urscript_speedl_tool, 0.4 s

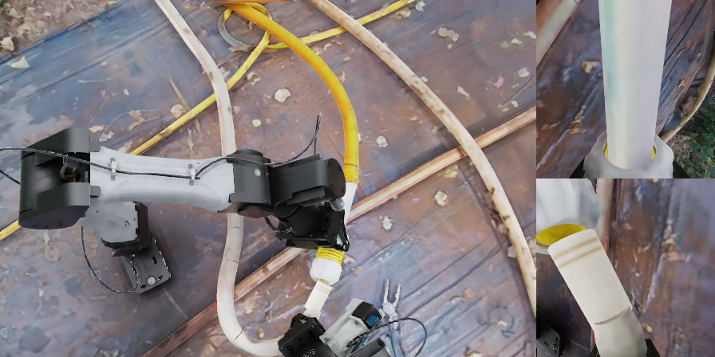R 56 875 13, -13 83 54, 57 51 -65, 25. L 108 872 144, 56 76 -32, 77 -62 -14, 46. Camera 1003, 0 96 29, 100 0 0

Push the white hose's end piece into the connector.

speedl(in_tool([0.000, 0.000, 0.001, 0.01, -0.01, 0.00]), a=5) # right
rq_move(255) # right
speedl(in_tool([0.000, 0.000, 0.000, 0.00, 0.00, 0.00]), a=5) # left
rq_move(254) # left
